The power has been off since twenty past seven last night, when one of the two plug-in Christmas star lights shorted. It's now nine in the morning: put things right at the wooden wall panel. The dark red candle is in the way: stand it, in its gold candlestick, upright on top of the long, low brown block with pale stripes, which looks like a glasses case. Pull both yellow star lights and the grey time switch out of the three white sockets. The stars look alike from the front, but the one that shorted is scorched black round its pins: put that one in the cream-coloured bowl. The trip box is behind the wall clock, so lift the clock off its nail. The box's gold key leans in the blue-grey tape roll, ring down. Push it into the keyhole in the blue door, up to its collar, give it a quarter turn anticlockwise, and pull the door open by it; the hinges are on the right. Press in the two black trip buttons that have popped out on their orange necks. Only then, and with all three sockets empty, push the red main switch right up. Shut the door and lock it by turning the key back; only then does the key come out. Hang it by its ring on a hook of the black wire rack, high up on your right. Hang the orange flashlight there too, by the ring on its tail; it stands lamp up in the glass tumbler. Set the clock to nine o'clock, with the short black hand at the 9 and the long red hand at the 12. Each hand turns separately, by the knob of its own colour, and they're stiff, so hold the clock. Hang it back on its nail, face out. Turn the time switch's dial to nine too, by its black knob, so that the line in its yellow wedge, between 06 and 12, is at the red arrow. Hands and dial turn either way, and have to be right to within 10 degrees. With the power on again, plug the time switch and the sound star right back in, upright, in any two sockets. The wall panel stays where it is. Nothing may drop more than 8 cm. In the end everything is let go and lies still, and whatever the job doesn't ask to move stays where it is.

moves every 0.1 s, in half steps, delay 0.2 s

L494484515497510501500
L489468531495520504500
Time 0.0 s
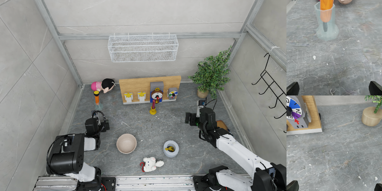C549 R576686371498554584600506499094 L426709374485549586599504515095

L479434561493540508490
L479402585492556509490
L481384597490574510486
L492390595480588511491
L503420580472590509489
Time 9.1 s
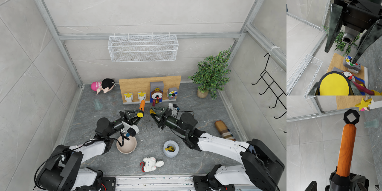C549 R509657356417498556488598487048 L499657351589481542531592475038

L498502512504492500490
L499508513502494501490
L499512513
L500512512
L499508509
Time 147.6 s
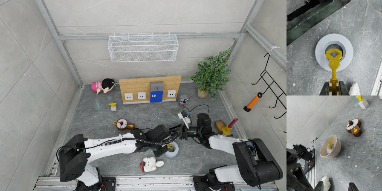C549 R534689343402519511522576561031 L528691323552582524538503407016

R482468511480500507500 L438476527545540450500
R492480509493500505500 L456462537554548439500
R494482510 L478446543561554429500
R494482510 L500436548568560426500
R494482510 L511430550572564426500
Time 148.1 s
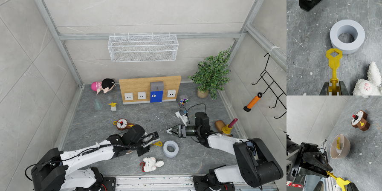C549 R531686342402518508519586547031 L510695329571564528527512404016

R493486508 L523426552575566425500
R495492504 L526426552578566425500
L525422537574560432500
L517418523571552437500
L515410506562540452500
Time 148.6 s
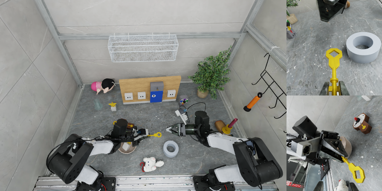C549 R531684343402516507518586549031 L508698343594528518510529405016

L510418499548528468500
L506430494535518479500
L502452497522512485500
L500464500515508490500
L499474502510504494500
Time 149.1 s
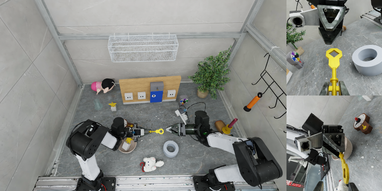C549 R531684343402516507517585549031 L510690343599507507503548412016

L499482502506502497500
L499490502
L499490502
L499492502
L499494502
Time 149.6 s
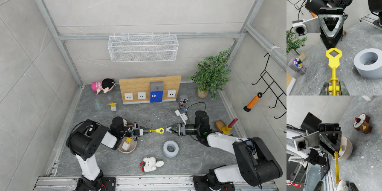C549 R531684343402516507517585549031 L510688344600504505502551414016

hold
hold
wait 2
R483502497
R466502494501500503500
R454504499
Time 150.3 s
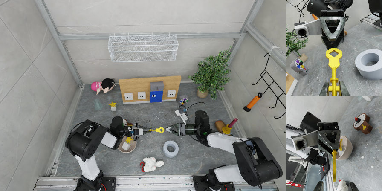C549 R530684343401516506517585549031 L510687344600504505502552415016

R454506508
R456508512499508502500
R457506515499510502500
R472500516502510501500
R486492520503510502500
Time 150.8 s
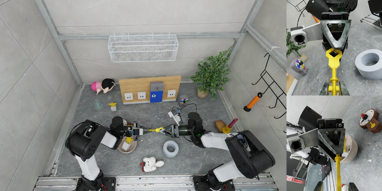C549 R520687341401516502515586549031 L510687344600504505502552414016

R498490520503510502500
R501494514502508501500
R501498510500508500500
R502500508498506499500
R500498507
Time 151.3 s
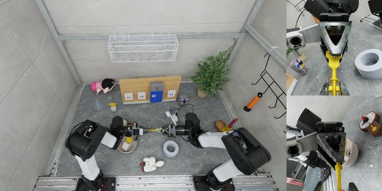C549 R518686343401515505515585550031 L510687344600504505502551414016

hold
R501498503500502500470
R500498500500500500470
R500498500500500500489
hold
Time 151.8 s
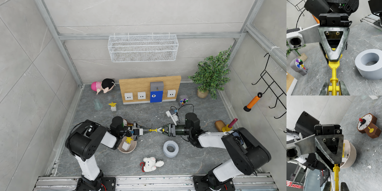C549 R518686344401515507517586549004 L510687344600504505502551414016

hold
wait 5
L501500498500500500517
L501500498500500500517
L501500498500500500512
hold
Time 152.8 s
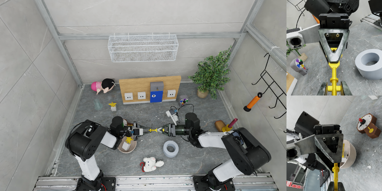C549 R518686344401515507517585549004 L510687344600504506503551414032

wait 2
R523498497 L480500498
R541496496 L458500497
R539498504507508495498 L446500506494492499500
R529510510512514491498 L446506510485486498500
R509524524521528480498 L447506525472474496494
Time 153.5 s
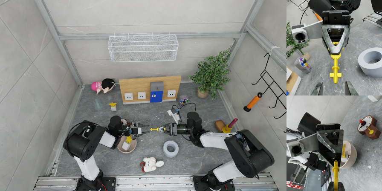C549 R522682345401514510517584551004 L505685346599503510507553415032

R502534545528544472498 L439502541465460493494
R498534564535558467498 L429498559457446491488
R500536576540568463498 L425498570453438489490
R505536588543574460498 L421502577447434488488
R510530596549578459498 L419512580442432488492
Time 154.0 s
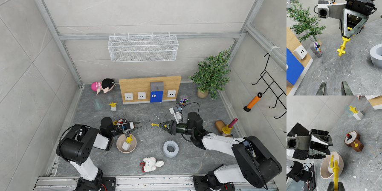C549 R520683351408522533539571559004 L493684355594503534530539413018

R515526603552580458498 L419518578441432487493
R516516608555582460498 L420524576441432487500
R517498611560584463498 L430526566447442488495
R519488608562584464498 L440522560455450490500
R524482603564584465498 L459520539467466493500
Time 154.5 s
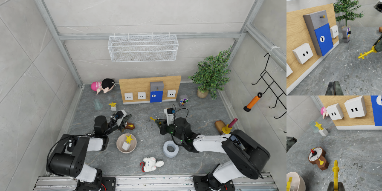C549 R517691365436529571576540551004 L479682369573511567566514426000

R527478598563584467498 L476518521478480494500
R529478590556576470498 L488516509486490497500
R530478580550568473498 L492508507492494498500
R531476566535550483498 L494504506495496497500
R526480554524534491498 L497500505
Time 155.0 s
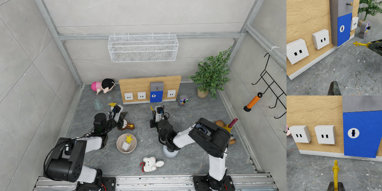C549 R515692383477510597597507523004 L475685373564519575575504434000

R523486548514520496498 L497498505
R518498549506512497498 L500498504
R519512536503508495498
R514522520499506495498
R508528507497502494498
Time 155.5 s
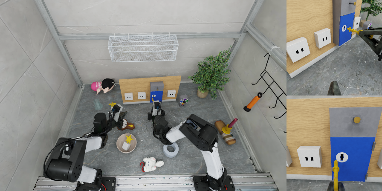C549 R516686393489498599599504511004 L474685374563519575576502436000

R505526503497502494498
R505526503499502495498
R505526503499502495498
R505522503
R505508503
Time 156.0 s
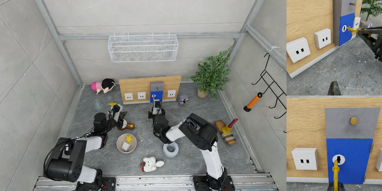C549 R517689393490500599599501510004 L474685374563519575577502436000

R503498502
R503496502
hold
hold
hold
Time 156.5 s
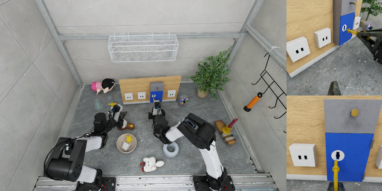C549 R517689394490499600600501510004 L474685374563520575577502436000

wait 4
R501500503
R500500507
R503500511
R502500513
R499500509
R497502505
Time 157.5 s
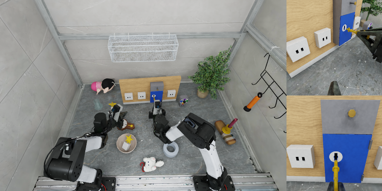C549 R518689395491499600600501509004 L474685374563520575577502436000

R495502501
R495502501
R495502501
R495502501
R497504501
R498504499
R498504499
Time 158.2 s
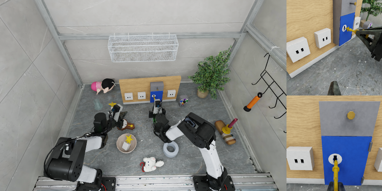C549 R518689396491499600600501509004 L474685374563519575577502436000

hold
hold
hold
hold
R499498502
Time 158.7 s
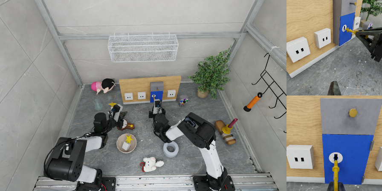C549 R518690396491499600600501509004 L474685374563519575577502436000

R500498504
R500498504
R500498504
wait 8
R501502503
R500502507
R500500504
R501500503
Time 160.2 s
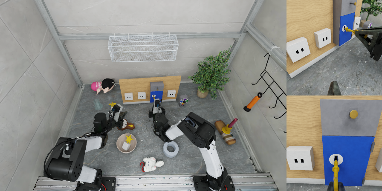C549 R518689397491499600600501509004 L474685374563519575577502436000

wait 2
R498500503
R499500506
R499498509
R500500512
R498500511
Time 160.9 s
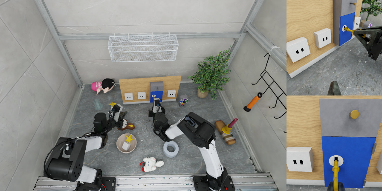C549 R518689398491499600600501509004 L474685374563519575577502436000

R498502511
R498502511
R498500511
R498500511
R498500511
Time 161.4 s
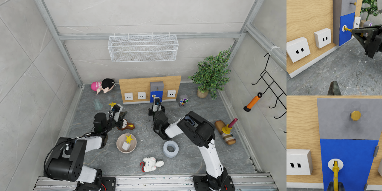C549 R517689400491499600600501509004 L474685374563519575577502436000

R498502511
R498502511
R499500506
R500500504
R500502504
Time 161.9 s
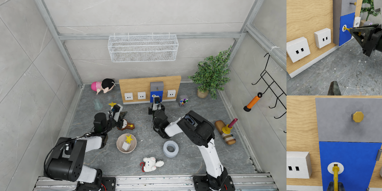C549 R517689402491499600600501509004 L474685374563519575577502436000

R500500504
R500502504
R500500504
R500500504
R500500504
R500500504500500484497
R500502504501500470498
R500500504504502445498
R500500504506502425498
R500500504507502407498
R500500504508502394498
R500500504509502388498
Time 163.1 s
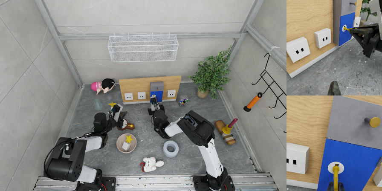C549 R517689402491500600595471509004 L474685374563519575577502436000

R500500504509502383498
R500500504509502380498
R500500504510502379498
R500500504509502383498
R500500504508502389498
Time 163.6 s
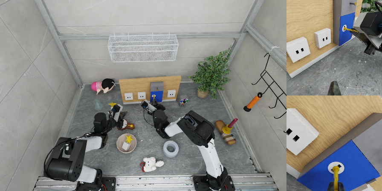C549 R517689402491500600555417505004 L474685374563519575577502436000

R500500504507502407498
R500500504505502422498
R500498504503502446498
R500498504502502469498
R500498504501502482498
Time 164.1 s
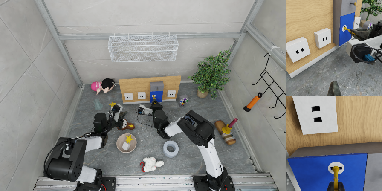C549 R517689402491500600505400501004 L474685374563519575577502436000

R500498504501502491498
R500498504
R500500504
R500498504
R500498504
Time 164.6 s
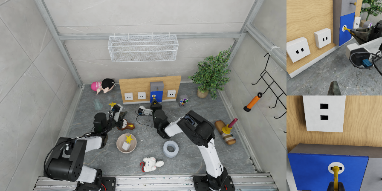C549 R517689402491500600498400500004 L474685374563519575577502436000

R504500498499488497498
R509500489499474497498
R514502480501458498498
R518502473500450496498
R517500471500446496498
R519500472500444496498
R520502472499444497498
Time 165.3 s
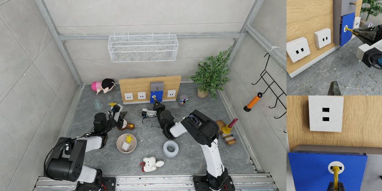C549 R519689400469499595498400498004 L474685374563519575577502436000

R522502473499444497498
R524502474498444496498
R525502477498444496498
R528502479498444496498
R529502482498444496497
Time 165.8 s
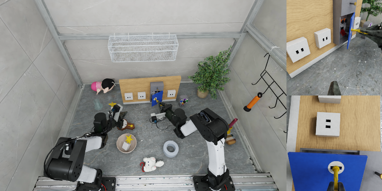C549 R524689396437499578498400497004 L474685374563519575577502436000

R530502485498446496498
R528502488498446496498
R528502491498446499498 L523500513504494498500
R529504494498446499498 L545498526505488496500
R526502494498452499497 L565496540508482493500
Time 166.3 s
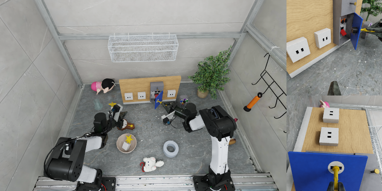C549 R529689394413500550498400496004 L474685374562519576577503436000

R524502495497460498498 L566484549512476491500
R523502497494464499498 L559476557514468487500
R515502497494476499498 L531476546513470489500
R514504499496476500498 L531476546513470489500
R516504500496474500497 L538480547511468488500
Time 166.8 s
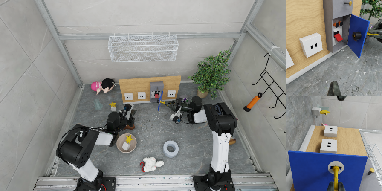C549 R534689394403500524499400494004 L491687380559516579580503440000

R518504501496470500498 L554482554511468488500
R514504499494478499498 L543486538508476491500
R513504501491480499497 L533486539508472491500
R512504502491480499497 L531488538508472491500
R511504502491480499498 L536494541508472491500
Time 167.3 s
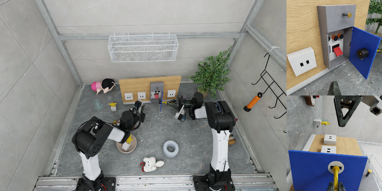C549 R537689395400500508500400493004 L502685388549508587587504450000

R511504502491484499498 L538498531505478491500
R509504501491488499498 L519498523504480493500
R505504499491494499498 L511496520503482495500
R503504499491498499498 L509498517503484495500
R501504498491500499498 L513500514501488494500
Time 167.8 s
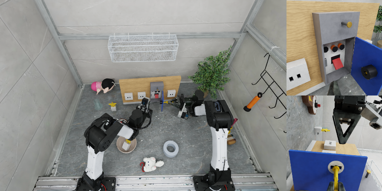C549 R538689395400500496500400493004 L510684394540503592592503460000

R501504498493500500498 L512504511500490496500
R501504498493500500498 L511504509500490496500
L511504509500490496500
L514506508499492497500
L509506508499492497500
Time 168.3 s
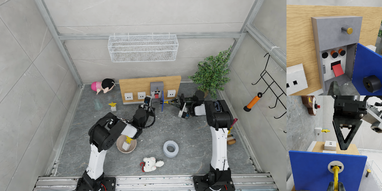C549 R539689395400500497500400495004 L513683396535500594594502465000

L504506505499494497500
L501510503
L500510500
L500510500
L501506498
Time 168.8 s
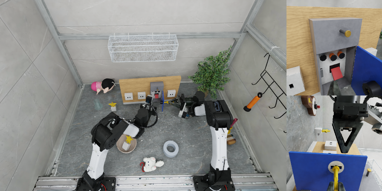C549 R539689395400500497500400496004 L515683397533499594594502467000

L501506498
L501506498
hold
hold
hold
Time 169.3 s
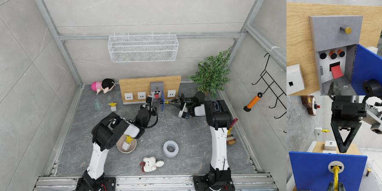C549 R539689395400500497500400496004 L515684397532500595595501468000

hold
hold
hold
L508500523
L515500546
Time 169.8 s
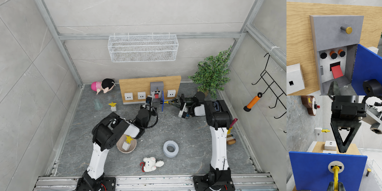C549 R539689395400500497500400496004 L515684397532500595595501468000

L520500565499500502500
L519510571494498506500
L512518564492500507500
L510524554491500508500
L505528531491502508500
